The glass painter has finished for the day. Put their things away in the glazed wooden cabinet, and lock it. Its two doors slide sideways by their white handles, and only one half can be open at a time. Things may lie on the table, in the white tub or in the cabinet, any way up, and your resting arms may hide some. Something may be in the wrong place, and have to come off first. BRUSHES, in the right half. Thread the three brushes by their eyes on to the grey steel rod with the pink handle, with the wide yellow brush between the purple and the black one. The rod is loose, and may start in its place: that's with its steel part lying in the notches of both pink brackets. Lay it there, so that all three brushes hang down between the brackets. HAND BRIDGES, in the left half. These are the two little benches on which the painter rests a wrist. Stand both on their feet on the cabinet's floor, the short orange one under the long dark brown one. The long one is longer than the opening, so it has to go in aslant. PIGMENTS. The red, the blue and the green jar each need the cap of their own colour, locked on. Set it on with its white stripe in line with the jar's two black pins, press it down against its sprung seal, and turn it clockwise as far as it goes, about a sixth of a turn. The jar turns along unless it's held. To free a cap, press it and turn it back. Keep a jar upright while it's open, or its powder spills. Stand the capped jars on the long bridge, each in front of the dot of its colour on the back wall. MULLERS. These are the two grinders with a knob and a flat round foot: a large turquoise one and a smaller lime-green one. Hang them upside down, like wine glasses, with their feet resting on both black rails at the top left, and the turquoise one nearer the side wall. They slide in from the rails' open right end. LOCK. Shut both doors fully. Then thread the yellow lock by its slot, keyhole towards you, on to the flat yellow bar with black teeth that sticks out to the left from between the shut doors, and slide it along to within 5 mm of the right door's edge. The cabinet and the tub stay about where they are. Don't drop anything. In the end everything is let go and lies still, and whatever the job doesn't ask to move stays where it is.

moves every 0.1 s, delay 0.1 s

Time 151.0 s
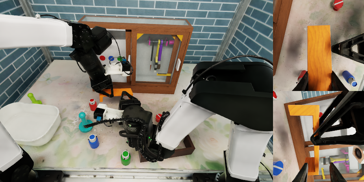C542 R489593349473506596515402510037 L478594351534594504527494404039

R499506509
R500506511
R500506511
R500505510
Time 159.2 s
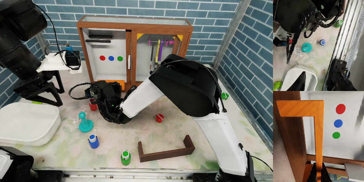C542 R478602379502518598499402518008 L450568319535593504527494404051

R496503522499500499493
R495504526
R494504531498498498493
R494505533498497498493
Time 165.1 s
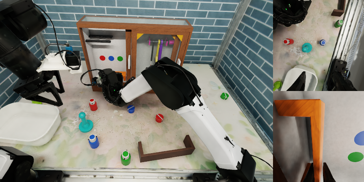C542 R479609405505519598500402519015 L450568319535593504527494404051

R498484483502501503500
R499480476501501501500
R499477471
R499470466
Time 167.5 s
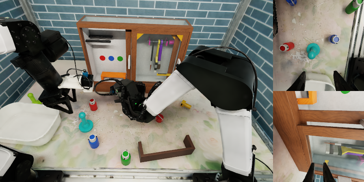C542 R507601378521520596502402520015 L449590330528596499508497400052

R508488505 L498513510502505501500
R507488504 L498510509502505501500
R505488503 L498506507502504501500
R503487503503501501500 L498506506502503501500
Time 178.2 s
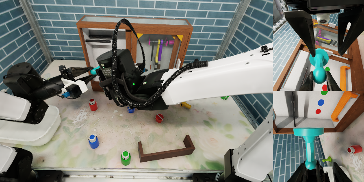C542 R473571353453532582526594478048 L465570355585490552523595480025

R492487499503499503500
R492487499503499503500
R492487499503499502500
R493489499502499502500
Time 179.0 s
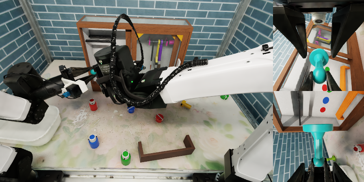C542 R471568353452529583523595480048 L465570355585490552523595480025

hold
hold
hold
R500500502
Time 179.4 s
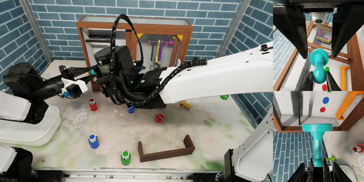C542 R471568353452529583524595480048 L465570355585490552523595480025

R500501504
R499501509
R497502513500500499500
R495502516
R495502517
R495502515
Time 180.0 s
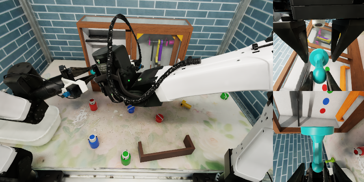C542 R470569356453530583526595481048 L465570355585490552523595480025

R496500510
R496499508
R495499508
R495500509
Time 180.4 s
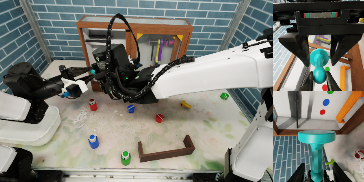C542 R469570359453530583526595481048 L465570355585490552523595480025

R495501508
R496501507
R496500507
R497499506
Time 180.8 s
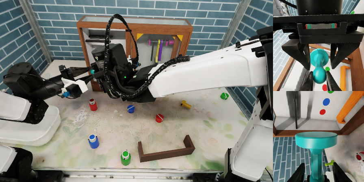C542 R468571360453530583526594480048 L465570355585490552523595480025

R498498505
R499498503
R499498503
R499498503
R499499503
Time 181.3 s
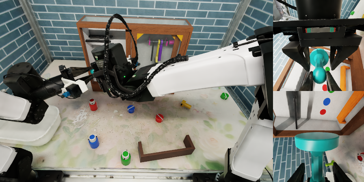C542 R468571361453530583526595481048 L465570355585490552523595480025

R499499502
hold
R499499500500499500460
R499500500500499500460
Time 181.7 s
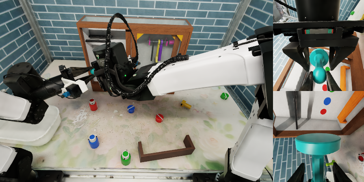C542 R467570362452530582525595480039 L465570355585490552523595480025

R500500500500500500471
R500500500500500500483
R500500500500500500483
R500500500500500500483
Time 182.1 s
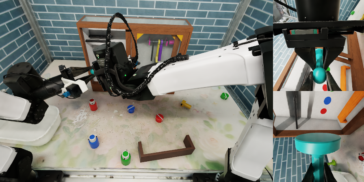C542 R467570362451530582525595481018 L465569355585490552524595480025

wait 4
L500501500500500500514
L500501500500500500508
L500501500500500500506
hold
R501498500 L500502500
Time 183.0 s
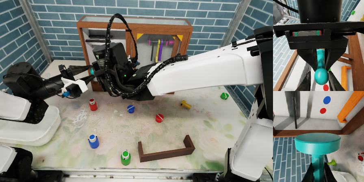C542 R467571362451530582526595480018 L465569355585490552524595481033

R501498500
R501498500
R501498500 L500502500499500500505
L500502500499500500505
R501498500
R501498500
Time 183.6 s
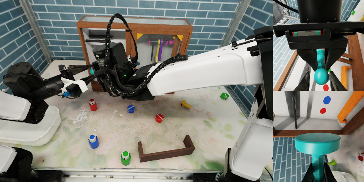C542 R467571362451530582526595480018 L465569355585490552524595481037

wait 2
L497502498499500500505
L495502497499500500505
L488504493
L483505488
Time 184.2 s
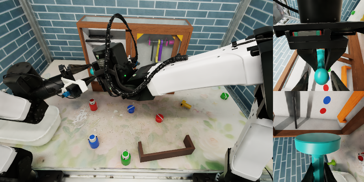C542 R467571362451530582526595480018 L464569355585490552524595481041

L475506485497498499500
L472506483496498498500
L470508485492495495500
L470511488489493493500
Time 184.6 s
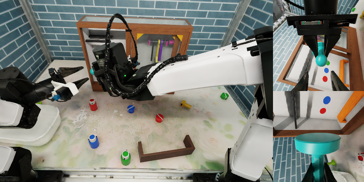C542 R467571362451530582526595480018 L456571353582490556525595480041

R501498501501501498490 L471513491485491491500
R502498502502501497490 L470513495483489490500
R503498504504503493490 L469516499481487488500
R503497507506504491490 L469521501477486487500
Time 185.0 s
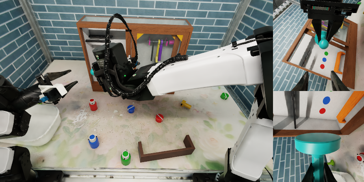C542 R467571362452531582528594481018 L446572351574490566535590474041

R505497510508506486490 L468526502475485486500
R505500512510507482490 L466525503475483486500
R506506513511509477490 L466529504473483485500
R507512514511510474490 L465532504472482484500
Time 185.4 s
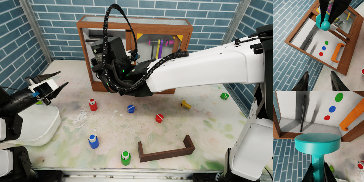C542 R469567365458528587536592487018 L436575351562495578548582467041

R508515514511510472490 L465533504472482483500
R508513514511510472490 L465531504473482484500
R508510513512510472490 L465527504475482484500
R508509513512511472490 L464524504476482485500
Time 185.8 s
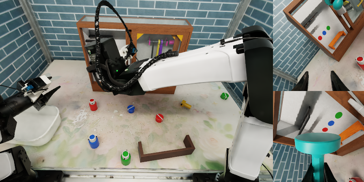C542 R471568369472526592556582493018 L426582353547507588564566460041

R508508513513511472490 L464523502476482485500
R506506513513511473490 L465523502477482485500
R506504513514510474490 L466522501477483486500
R506502513514510474490 L466523500478483486500
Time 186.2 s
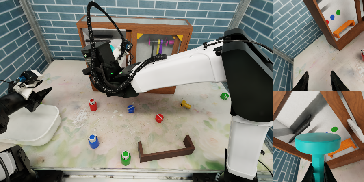C542 R474569373487521597576565497018 L415587355532521592578549462041

R507501513514510475490 L465523500477482486500
R507502512514511475490 L466523499478482486500
R507502513514511476490 L466522498478482486500
R508503514513511476490 L466522498479481486500
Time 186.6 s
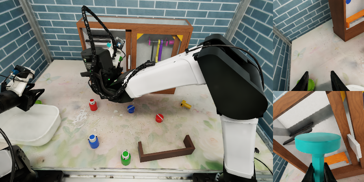C542 R475568377497509600590544498018 L405592356519537591589532468041

R509502514513511476490 L466521497479481486500
R509501512512510477490 L467520497480482487500
R506500508509507484490 L476515496485486490500
R504499506508506486490 L479514496486488491505
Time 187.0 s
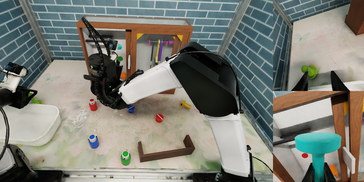C542 R478569381508497600597522493018 L395597357509553584597516480041

R502499505508504489490 L482512495487489492505
R501502506507504489490 L480511497488489492500
R500507505505502491490 L485508496491491494500
R499508504504502491490 L488508496492493495500
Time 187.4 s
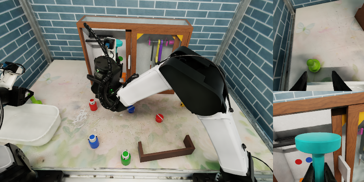C542 R480566383513488598599511489018 L389600357504562578599508488046

R498507503504501493490 L489507496493494495500
R497508503504501493490 L488506497493494495500
R497510504503500493490 L488505497493494495500
R496511503502499494490 L491504497495495496500
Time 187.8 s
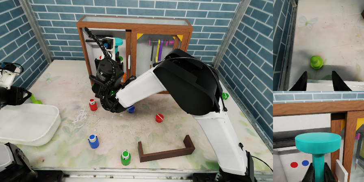C542 R481565383515484598599505486018 L386602357502567574600504493046

R495510503502499494490 L492504497495495496500
R494510503503499494490 L492505496495495496500
R493512503502498495490 L493504497496496497500
R493513503501498496490 L495502497497497498500
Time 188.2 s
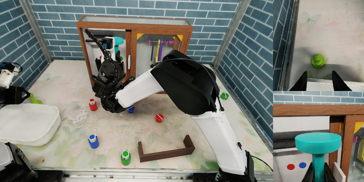C542 R482565384517481597599502483018 L384603357501570572600502497046

R493512502501497497490 L497502497498498498500
R492512502501497497490 L497501497
R492513502501496498490 L497500498
R491514502500496497490 L497500498
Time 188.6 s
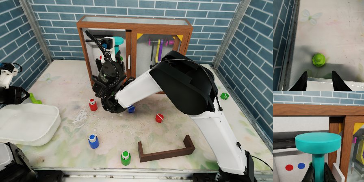C542 R482565384517480596598501482018 L384603356500571571600501498046

R492512502500496497490 L498500499
R494507501500497498490
R496503500
R498502500
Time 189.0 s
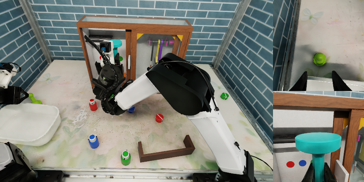C542 R480568385515480597599498485018 L383603356500571570600500499046

R499502500
R499502500
R500502500
R500502500
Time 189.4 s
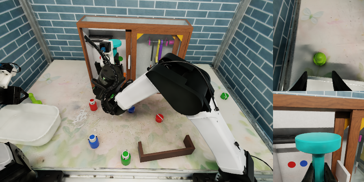C542 R480567385514479597599499486018 L383603356500572570600500499046

R500502500
hold
hold
hold
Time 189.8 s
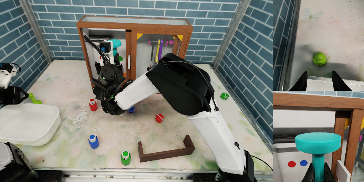C542 R480568385514480597599499486018 L383603356500572570600500499046

R500503503 L501500501499501500500
R499504507 L500499502498501500500
R499504514 L500499503495500500500
R499501521 L501500503492500500500
R499496528 L501501503487500500500
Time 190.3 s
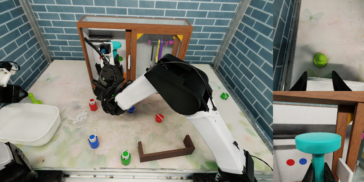C542 R480570387514481597599497485018 L382602357501572569600499499046

R499493533502498502490 L502504504484500500500
R497494535502498502490 L502507503483499500500
R496496535502497502490 L502511500483498500500
R495497524502497501490 L503512496486498500500
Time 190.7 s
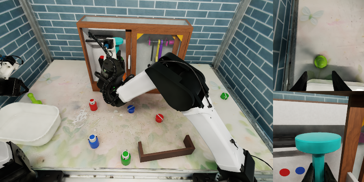C542 R481570397515480597599498484018 L382601361502579561600499498046

R495497519501497501490 L502515497488498500500
R495495517 L502517499490498501500
R494494514 L501515500492498501500
R496495511 L501514502495498501500
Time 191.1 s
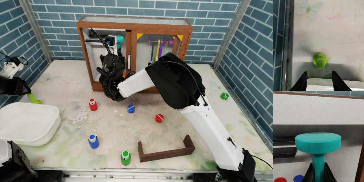C542 R481571404514480597599499486018 L383604362503584554600498498046

R498496508 L499512503497498502500
R498495506 L499512505498499502500
R498494505 L499511504498499503500
R500491503503500503490 L499510504498499503500
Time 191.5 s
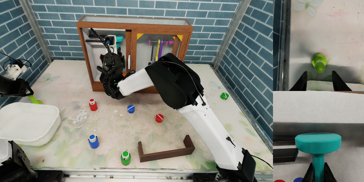C542 R480572406512481597599498487018 L383607363503586551600497499046

R500490502503500502490 L500510504499499503500
R500489501503501502490 L500512503
R500489501503500502490 L500511501
R500489501503500502490 L501511500
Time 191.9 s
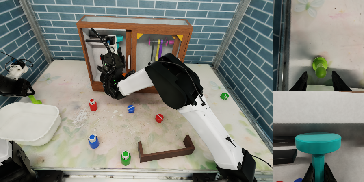C542 R480572407513480597599499487018 L383608365502585552600498499046

R500489501503500502490 L502512498497499501500
R500489501503500502490 L503512497497500501500
R500489501503500502490 L503511496497500501500
R500490500503500501490 L503509496497500501500
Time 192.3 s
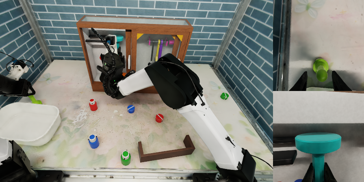C542 R480571407513480597599500487018 L382609366502585553600498499046

R500492500 L503509496497500501500
R501496499 L503509496497500501500
R501498499 L503508496497500501500
L501506496
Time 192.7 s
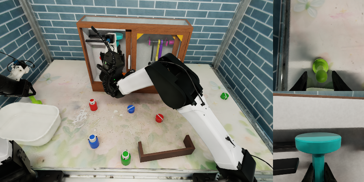C542 R480569407513478597599500487018 L383610366502586552600498499046

L500503498
L499501499500499501460
L500501500500499500460
L500500500500500500475
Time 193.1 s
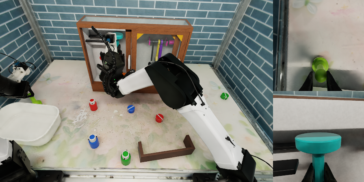C542 R480569407513477597599501487018 L383611365501586550600499499023

L500500500500500500480
L501500500500500500480
L501500500500500500480
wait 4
R499501500
R496501499500499500490
R491501498500497500490
R487501497500496499490
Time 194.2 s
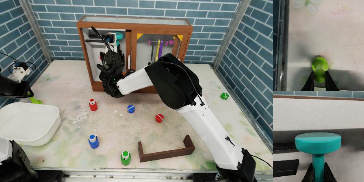C542 R480569407513477597599501487018 L383612365501586550600500500021

R484501499500494499490
R480501499500492499490
R476503499500490498490
R474503499500488498490
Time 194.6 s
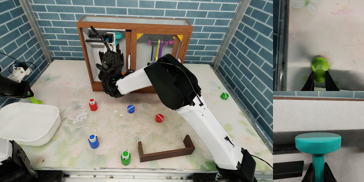C542 R478568408511476597599501489018 L383612365501586550600500500021

R474504500500487498490
R475503500500487499490
R475503500500486499490
R475502499500486499490
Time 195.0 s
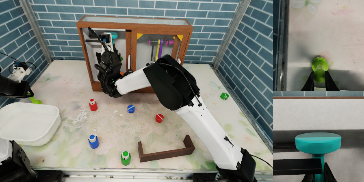C542 R473569408502476597600500498018 L383612365501586550600500500021

R474502499499486499490
R474502499499486500490
R474502498499486500490
R475503498499486500490
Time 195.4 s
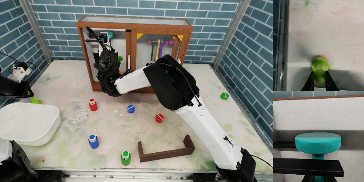C542 R468569409492476597600500508018 L383612365501586550600500500021

R475504498499486499490
R476504499499486499490
R477504499499486499490
R479503498499487500490
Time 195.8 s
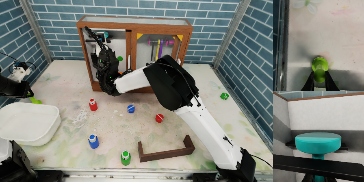C542 R462569409482476595598499519018 L383612365501586550600500500021

R483503498499490500490
R485503498499491500490
R486502498500492501490
R488501497500493501490
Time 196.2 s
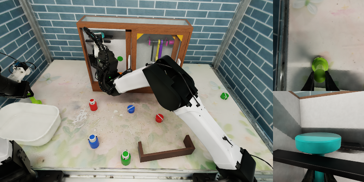C542 R458570408473476594596499527018 L383612365501586550600500500021

R491500497501495502490
R494500497500496502490
R496500498500497503490
R496502499500497502490
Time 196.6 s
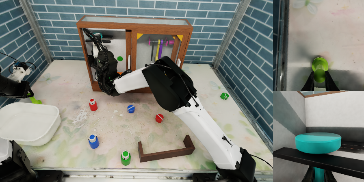C542 R456570408470476592595499530018 L383612365501586550600500500021

R496503499499498501490
R496503499
R497503499
R497503499
R497503499
R497503499
R498503500
R498503500
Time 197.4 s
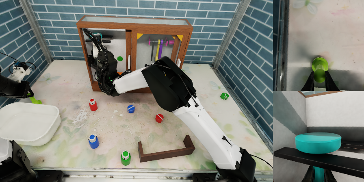C542 R456570408470476592595499531018 L383612365501586550600500500021

R498503500
R498503500
R499503500
R500503500
